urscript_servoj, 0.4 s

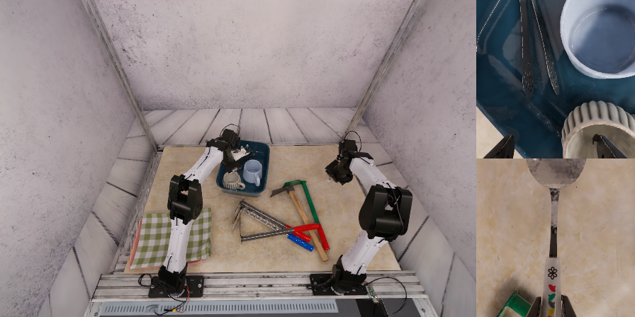R joints -9 106 85 -49 3 44, 421 -384 114, 34 -10 -93, -77 -59 -22, 15. L joints -22 129 120 -55 2 39, 501 95 123, 39 -19 -90, -83 -49 -25, 69. Camera -138 70 896, 66 0 -75, -1 -100 -1
servoj([-0.1557, 1.8497, 1.4917, -0.8554, 0.0482, 0.7717]) # right
rq_move(215) # right
servoj([-0.3896, 2.2533, 2.0994, -0.9657, 0.0264, 0.6811]) # left
rq_move(67) # left

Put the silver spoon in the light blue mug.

servoj([0.0317, 1.9762, 1.7500, -0.9450, -0.1575, 1.1272]) # right
rq_move(255) # right
servoj([-0.3164, 1.9892, 1.7301, -0.5129, 0.2757, 0.1516]) # left
rq_move(63) # left
